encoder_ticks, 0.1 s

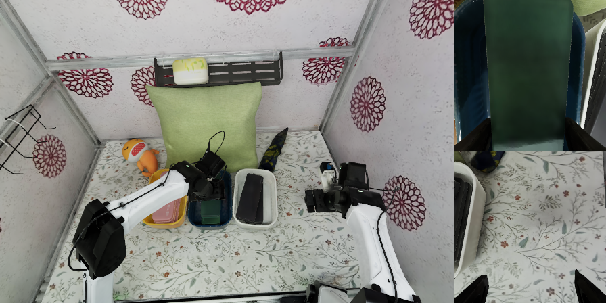R joints -19 69 54 -48 -10 -16, 282 -371 156, 50 1 -87, 0 -100 -1, 85. L joints -42 117 100 -52 -6 -41, 356 -4 105, 30 -13 -94, -4 -99 13, 71. Camera -60 -60 832, 65 -2 -76, -6 -100 -3
1829,2828,2663,1503,1931,1861,85,1565,3379,3181,1451,1976,1576,71

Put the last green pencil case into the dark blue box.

1829,2828,2663,1503,1931,1861,86,1562,3406,3143,1500,1967,1576,30
